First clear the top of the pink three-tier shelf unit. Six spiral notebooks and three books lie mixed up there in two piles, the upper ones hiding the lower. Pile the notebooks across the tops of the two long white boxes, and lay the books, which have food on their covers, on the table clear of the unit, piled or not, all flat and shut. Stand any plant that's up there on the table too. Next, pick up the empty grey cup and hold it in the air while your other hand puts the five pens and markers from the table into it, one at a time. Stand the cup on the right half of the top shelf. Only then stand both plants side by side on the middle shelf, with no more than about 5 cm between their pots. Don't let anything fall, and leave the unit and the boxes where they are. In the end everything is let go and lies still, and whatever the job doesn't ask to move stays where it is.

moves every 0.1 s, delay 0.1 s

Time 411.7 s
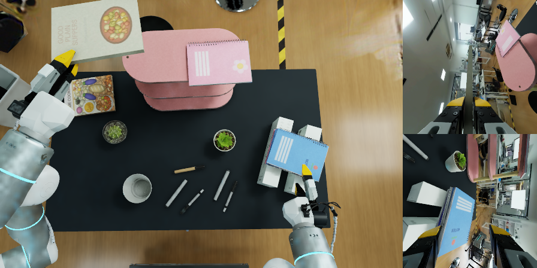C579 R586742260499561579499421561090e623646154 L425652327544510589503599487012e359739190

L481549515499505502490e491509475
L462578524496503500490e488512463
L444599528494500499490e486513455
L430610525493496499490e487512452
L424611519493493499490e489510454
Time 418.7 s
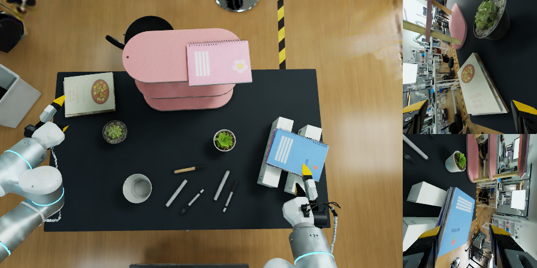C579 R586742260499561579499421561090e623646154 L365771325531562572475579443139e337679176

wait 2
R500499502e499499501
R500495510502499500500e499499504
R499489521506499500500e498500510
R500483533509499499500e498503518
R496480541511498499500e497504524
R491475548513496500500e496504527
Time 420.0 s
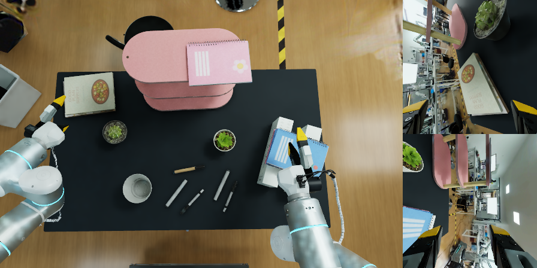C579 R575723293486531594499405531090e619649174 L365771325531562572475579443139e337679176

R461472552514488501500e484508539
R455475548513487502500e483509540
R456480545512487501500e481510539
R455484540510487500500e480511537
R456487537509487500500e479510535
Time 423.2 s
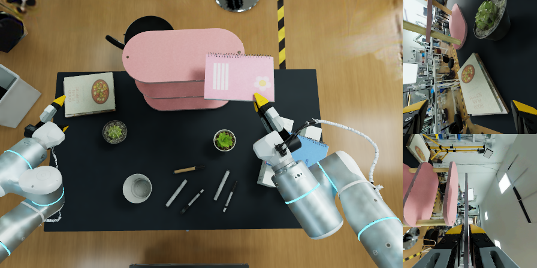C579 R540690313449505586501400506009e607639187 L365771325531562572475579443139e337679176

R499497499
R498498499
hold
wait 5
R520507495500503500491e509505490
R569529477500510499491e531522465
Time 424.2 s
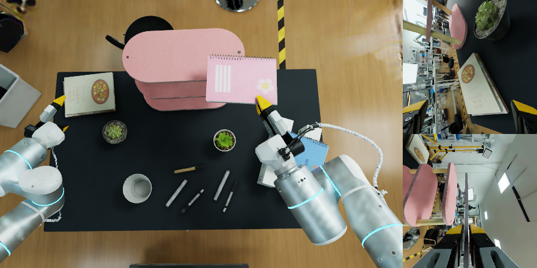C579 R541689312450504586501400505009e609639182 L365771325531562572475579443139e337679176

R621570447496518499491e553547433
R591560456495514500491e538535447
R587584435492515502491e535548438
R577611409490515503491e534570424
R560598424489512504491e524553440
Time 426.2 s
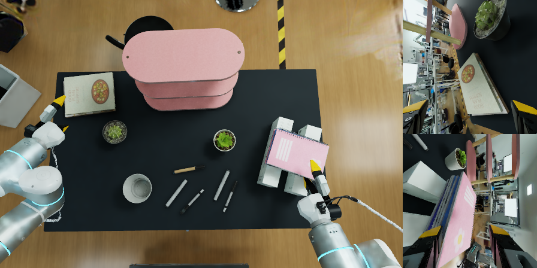C579 R595749266484555582493416554089e618637154 L365771325531562572475579443139e337679176

R501505483494499498500
R504503484495499497500
R502502489497499498500
R503483484
R504462478
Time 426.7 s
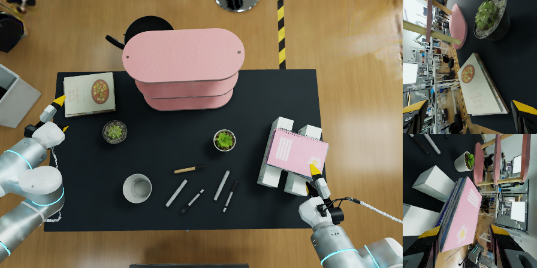C579 R596748260484561578490420560089e608625161 L365771325531562572475579443139e337679176

R506472485499499497500
R502495493
R498504497
R500503497
R501503498
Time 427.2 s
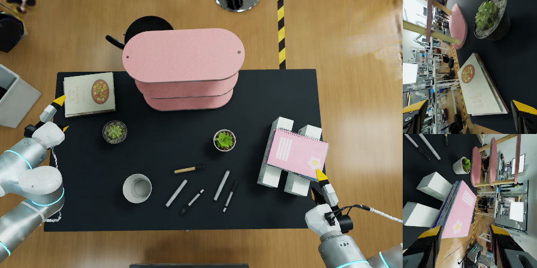C579 R597739256485561578488421560089e597614164 L365771325531562572475579443139e337679176

R501502498
hold
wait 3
L502503496500500498500e498504496
L506509486497499492500e494507486
L512518470494498484500e490513471
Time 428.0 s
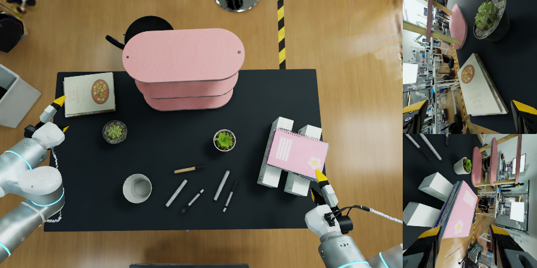C579 R597739255485562577488421560089e597614164 L368772324535561571480579442139e336681172

L514526453491497478500e487517456
L521531437488495472500e486522443
L530530425485495469500e488526432
L541527416483496466500e492529424
L546521410482496465500e498530419
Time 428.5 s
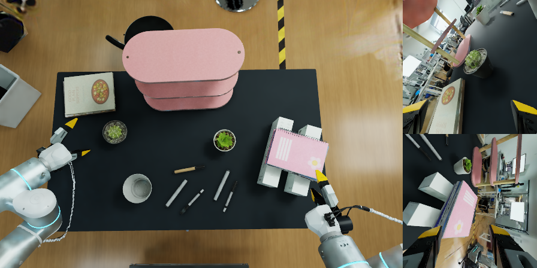C579 R597739255485562577488421560089e597614164 L383783299558554561515567427139e332689152

L552513408481497465500e505530418
L557504409481498466500e511528420
L555496416481499469500e516525425
L552489425483500473500e519521433
L543486438487500478500e520516444
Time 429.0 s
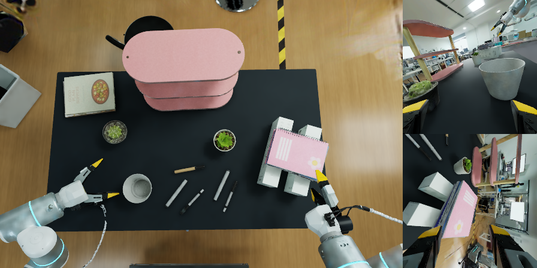C579 R597739255485562577488421560089e597614164 L413785257583531546542520411139e335702119

L532487453490500483500e517511457
L519492471494500490500e512507473
L507497488498500496500e506503488
L502500497
L501500499
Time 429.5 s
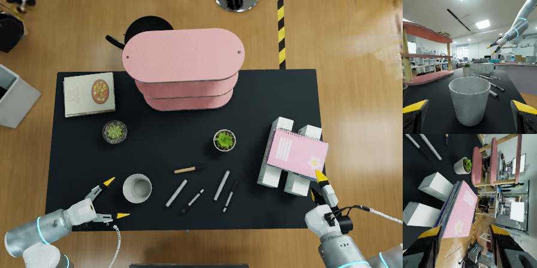C579 R597739255485562577488421560089e597614164 L425781241589519542543501410139e340707104

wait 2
L515512506e499517511
L544528520e501548530
L557530524e503558538
L540514514e502535526
L512504506
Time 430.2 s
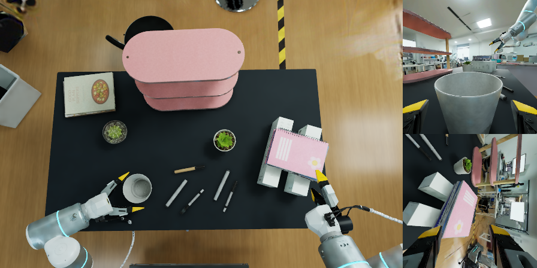C579 R597739255485562577488421560089e597614164 L439789247589518542543500410139e341720111

L498503502
L498502501
L499502501
hold
hold
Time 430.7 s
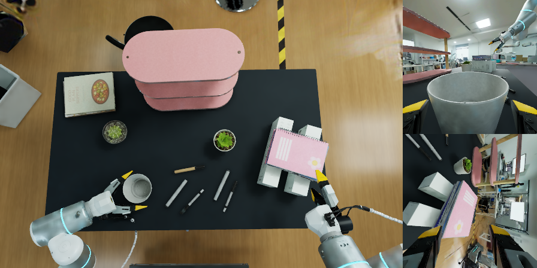C579 R597739255485562577488421560089e597614164 L440790248589519542543500410139e341722113

hold
hold
L500500500500500500460
L500500500500500500460
L500500500500500500460
L500500500500500500460
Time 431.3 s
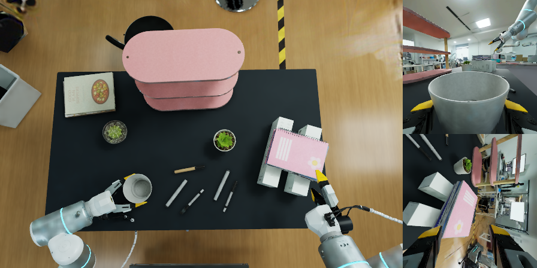C579 R597739255485562577488421560089e597614164 L440790248589519542543500410110e341722113

L498479503500496500460
L497459506500492500460
L498444508501488500490
L498442510502485499490
L499441510502484498490
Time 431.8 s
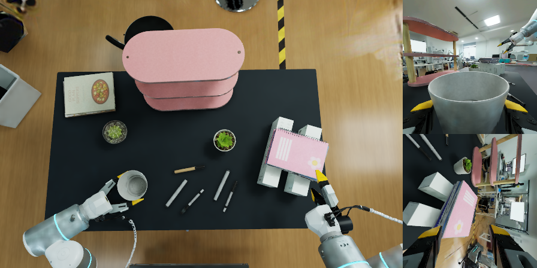C579 R597739255485562577488421560089e597614164 L437777251581521554555500417110e342720110

L500442510501484498490
L505461505502492499490
L510480499
L504495499
L502498500
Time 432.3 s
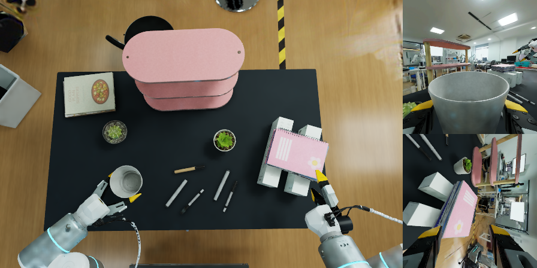C579 R597739255485562577488421560089e597614164 L436761255571520568569500427110e343721108

L502498500
L502498499
L502498499
L501498500
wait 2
R485489492496496497460
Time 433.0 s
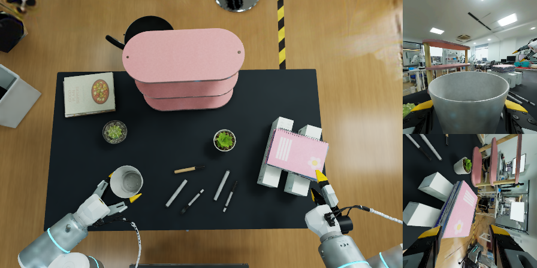C579 R597739255485562577488421560089e594613165 L436760255571519567569500427110e343721108

R471479484492492494460
R462473481491488492460
R459477480490488493475
R475488488494492495487
R489498497498496497500e484495502
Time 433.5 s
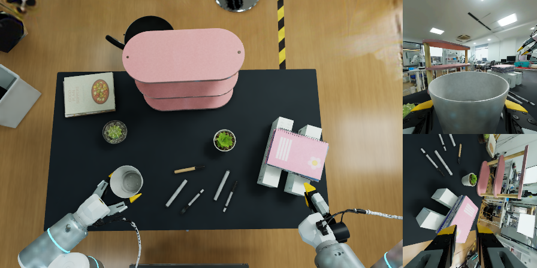C579 R584729248482572567473431567034e566599176 L436760255571519567569501427110e343721108

R495503499e502499496
R497499501
R497500500
R497500500
R498500500
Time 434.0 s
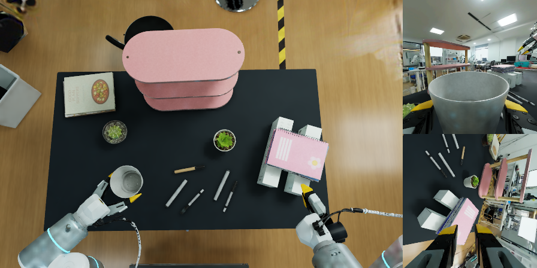C579 R583729247481573566470432567032e563598177 L436760255571519567569501427110e343721108

hold
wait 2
R496504503e501501501
R485516508499499498500e506504504
R470532513497497497500e513508508
R453544513495494497500e518512512
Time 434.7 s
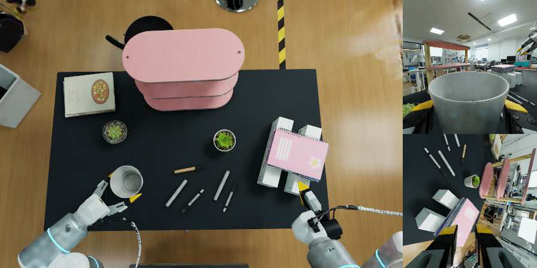C579 R580733250483574565467433567032e565599177 L436760255571519567569500427110e343721108

R441548510493493496500e521515513
R435548501491492496500e520515513
R435542494491490498500e518515512
R445533488491492499500e515513511
R464520490494495499500e507507506
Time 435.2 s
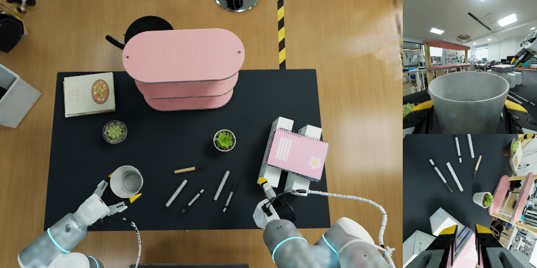C579 R554755252482583553452446569032e573606183 L436760255571519567569500427110e343721108

R483507495497497500500e502503503
R496500500e497500504
R503503499e502501500
R501500504e515504494
R500497506e519506494
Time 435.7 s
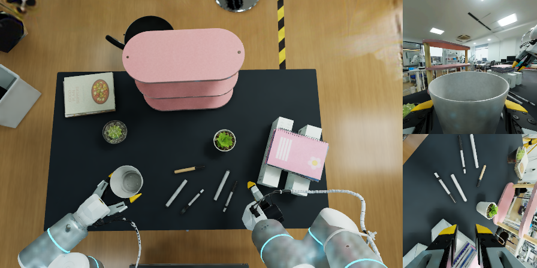C579 R546758250480585548449449569032e571606185 L436760255571519567569500427110e343721108

R503503496e518506494
R500498503e517505493
R502501501e521506492
R499497504e521506492
R501503495e519505493
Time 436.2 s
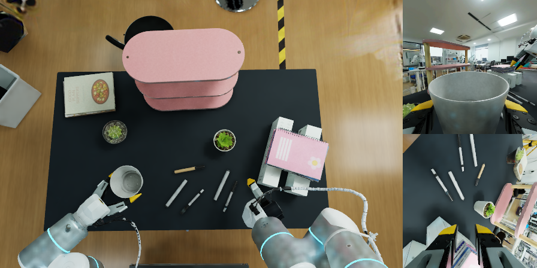C579 R547758250480585549450449569032e571606186 L436760255571519567569500427110e343721108

R499497504e519506493
R502503496e520506493
R499498505e521506492
R500498502e522507494
R502505491498503501500e518505494
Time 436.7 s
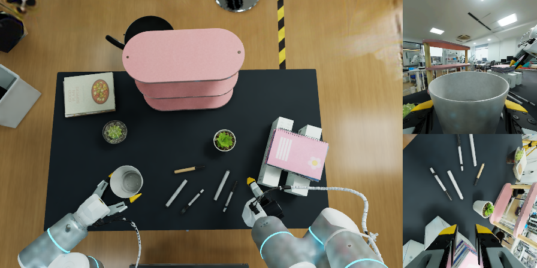C579 R547758251480585549449448569032e571606185 L436760255571519567569500427110e343721108

R499498505e519505493
R500501496499503503500
hold
R503502501e508503497
Re514503493
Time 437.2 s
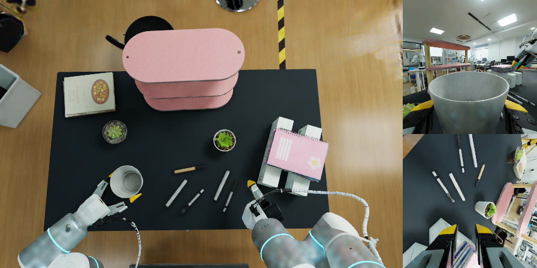C579 R547758250480585548450449570032e572607186 L436760255571519567569500427110e343721108

R499496505e514503493
R498498502e512504496
R501504494e512504495
Re511503495
R500495508502498498500e513504495
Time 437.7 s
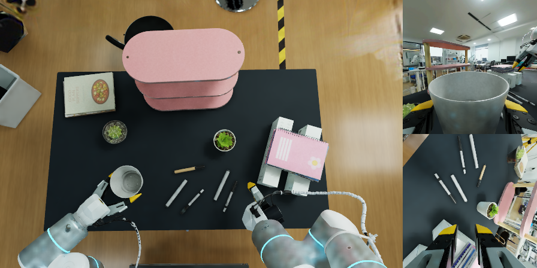C579 R547758250480585549450448570032e572606185 L436760255571519567569500427110e343721108

R502504495e516505494
R499502494e511502494
R500498502e507501496
R500498505e510503496
R498503502500499499500e508503498
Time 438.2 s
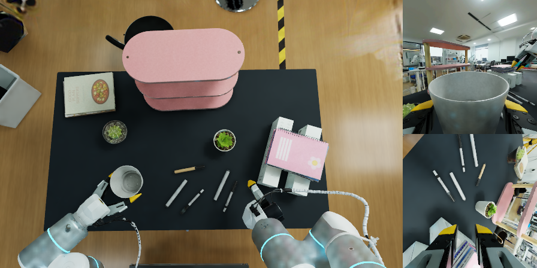C579 R547758250480585549449449569032e572607185 L436760255571519567569500427110e343721108

R494511503498497496500e505505504
R487520506495495493500e497507514
R478527511493490489500e491510525
R472537504489488488500e491514530
R464542495486486488500e490516531
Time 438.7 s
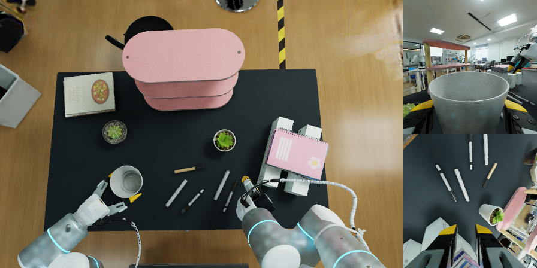C579 R543767254488591540436462567032e573610190 L436760255571519567569500427110e343721108

R458544487483484489500e489518532
R454541481482483491500e488519531
R456537473482484493500e488518528
R460531471484484495500e489516524
R468522474487488497500e492513518
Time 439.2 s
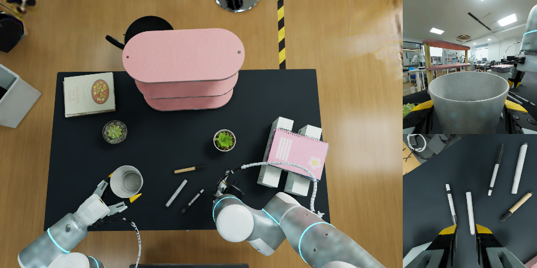C579 R525787246499599510414494551032e568618204 L436760255571519567569500427110e343721108

R480513481492493499500e495508511
R490505492497497500500e498504505
R498502497
hold
hold
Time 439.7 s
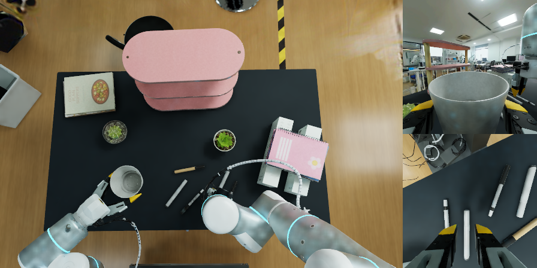C579 R518792240500600500410500544032e566622208 L436760255571519567569500427110e343721108

hold
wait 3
R501510501e503509507
R502528503e506527521
R503534503e505532524
R503521502e501519515
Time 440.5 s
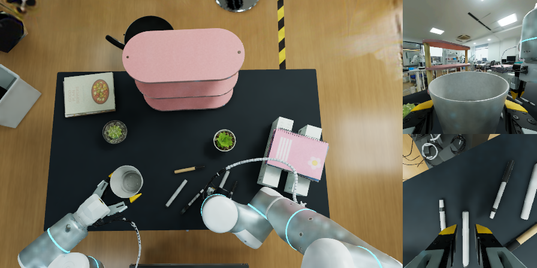C579 R518798241500600501410500544032e567626212 L436760255571519567569500427110e343721108

R502507501
R502501500
hold
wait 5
R500500500500499500468
R500500500500499500468
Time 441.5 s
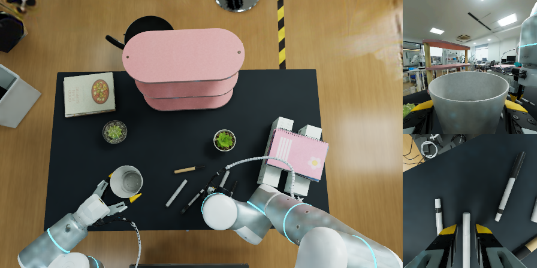C579 R518801241500600500410500543025e568630215 L436760255571519567569500427110e343721108

R500500500500500500482e513503496
R500499500500500500488e515504496
R501476501498502503488
R503454501496504505488
R502441503495509510490
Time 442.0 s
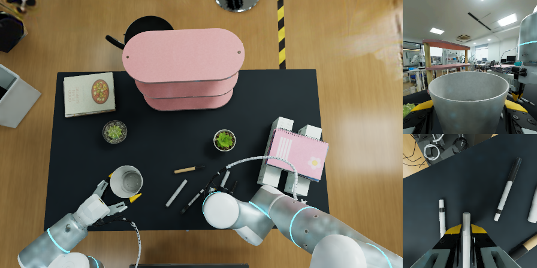C579 R519796241499600497410500543013e575629209 L436760255571519567569500427110e343721108

R499442502493511513490
R488449503492513514490
R476454506492512514490
R461459506492510514490
R455463507492510514490
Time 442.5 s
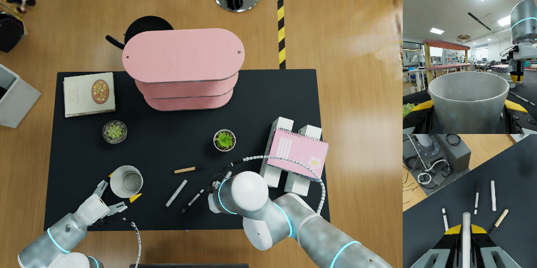C579 R513772242476596486421489561013e597625185 L436760255571519567569500427110e343721108

R452465507491510514490
R453466508491510514490
R452466508492510513490
R452467506491510513490
R451466505491509514490
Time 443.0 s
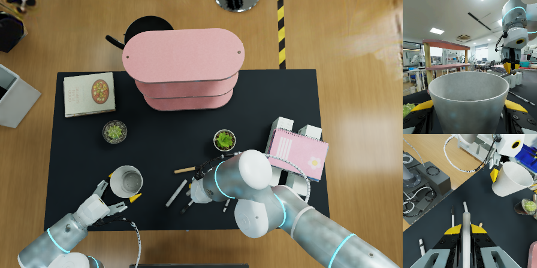C579 R490755246450584479439483577013e603633186 L436760255571519567569500427110e343721108

R452466505491509514490
R452466505491509514490
R452466505491509514490
R452466505491510514490
R451465504491509514490
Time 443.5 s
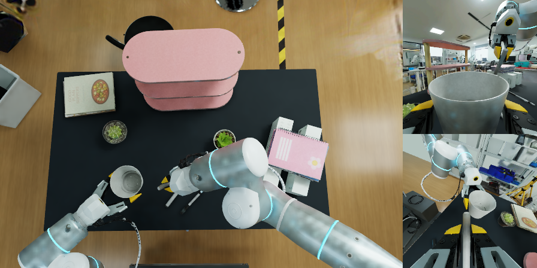C579 R467739250428566479459485590013e605644194 L436760255571519567569500427110e343721108

R451465501491508514490
R450464500491509514490
R450464500491509514490
R450464499491508514490
R450464499491508515490
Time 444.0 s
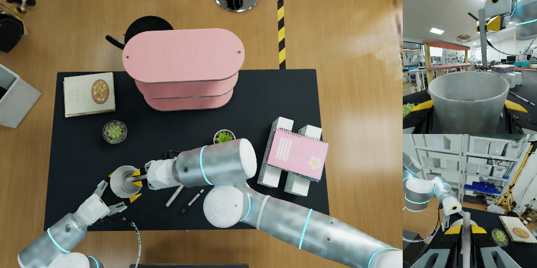C579 R444722255411544487482492598013e603658205 L436760255571519567569500427110e343721108

R449463498491508515490
R468478493494503509490
R486490490498498503490
R498496497
R499496499
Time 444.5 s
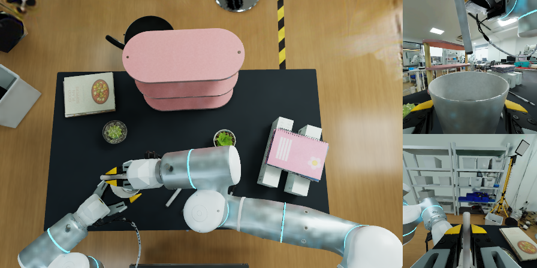C579 R429713256405530492492500600013e598669214 L436760255571519567569500427110e343721108

R499494498
R499494498
R500496499
R500497500
hold
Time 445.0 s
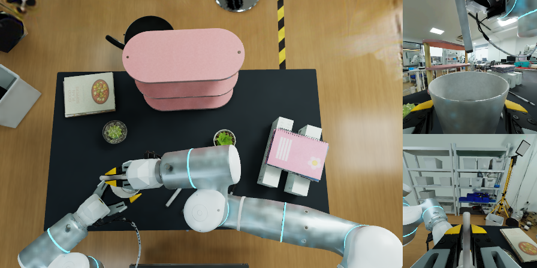C579 R429712255405530491491500600013e597670214 L436760255571519567569500427110e343721108

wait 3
R499509502500500501490e499507503
R494531505499501502490e493520509
R488561504497501501490e485533517
R483579495e478538521
R483577489499499497490e477533519
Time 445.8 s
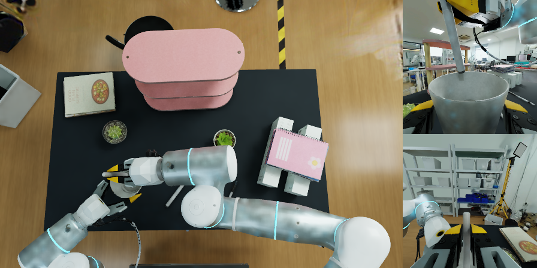C579 R426725258404527493492499600013e595678218 L436760255571519567569500427110e343721108

R488555487499498497490e482521513
R494526491e491508507
R499509499
R499502500
R499502499
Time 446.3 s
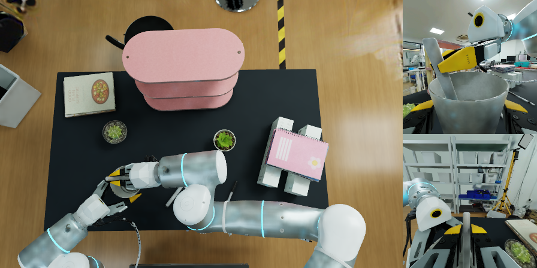C579 R422743255405529491491500600013e589686222 L436760255571519567569500427110e343721108

R500502499
R500502499
hold
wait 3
R500500500500500500520
R500500500500500500520
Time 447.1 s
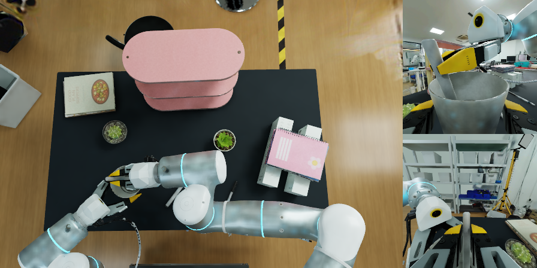C579 R422743255405529491491500600015e590685222 L436760255571519567569500427110e343721108

R520487501500500500515
R540475503
R549464502502500498500
R546461495504499496500
R531459476507495492500
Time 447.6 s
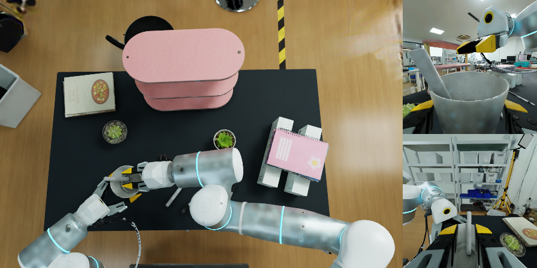C579 R436735254406532489489500599031e600674213 L436760255571519567569500427110e343721108

R520461462508493488500
R510461452509491487500
R508462451510490487500
R508464452510490486500
R509464453510491486500
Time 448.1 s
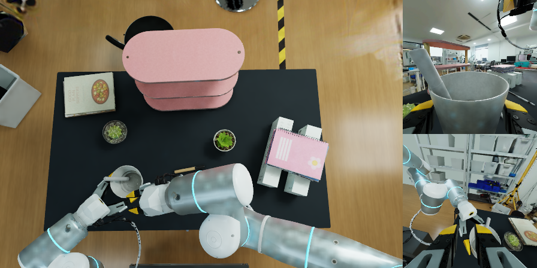C579 R445718234417553482475493597031e603644197 L436760255571519567569500427110e343721108

R505476472507494492500
R502489492504498498500
hold
hold
hold
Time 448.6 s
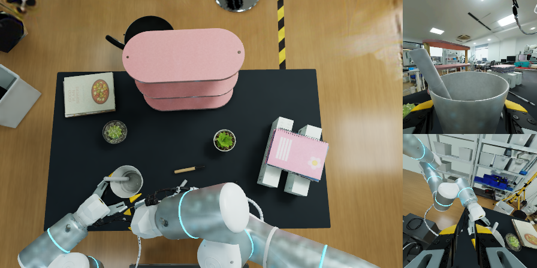C579 R447711225424562482468488594031e601631188 L436760255571519567569500427110e343721108

hold
R499502498500499499500e498499502
R498509497501497497500e495499507
R497519496503495494500e490500515
R497529496504493491500e484501522
R498540496505491489500e479502527
R500549497506490487500e475504532
